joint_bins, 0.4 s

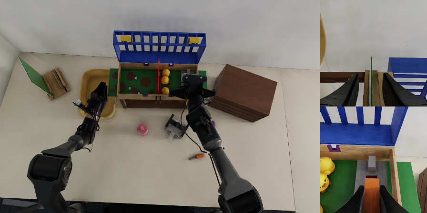R joints 24 110 -94 -32 32 43, 521 -130 234, 77 3 -63, 4 -100 0, 16. L joints -6 121 -50 8 -67 -93, 515 222 159, 98 -21 0, 0 0 100, 26. Camera 195 -3 1002, 28 -2 -96, 5 -100 3

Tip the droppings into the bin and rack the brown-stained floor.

128 128 129 127 127 129 103 128 128 128 128 128 128 66
